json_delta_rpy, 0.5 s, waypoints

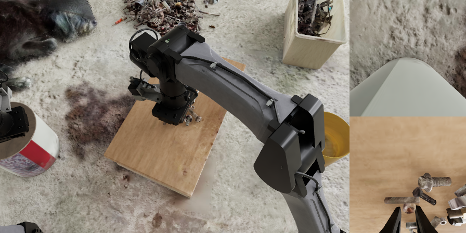R 305 1 129, -1 -2 -100, 90 -43 0, 22. L 296 419 74, 25 9 -96, 32 -95 0, 18. Camera 2 -3 723, 46 1 -89, 0 -100 -1

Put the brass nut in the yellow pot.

{"right": {"grip": 0.11}, "left": {"position": {"x": 0.8, "y": 3.1, "z": -4.1}, "rotation": {"roll": 0.0, "pitch": -0.4, "yaw": 1.0}, "grip": 0.31}}
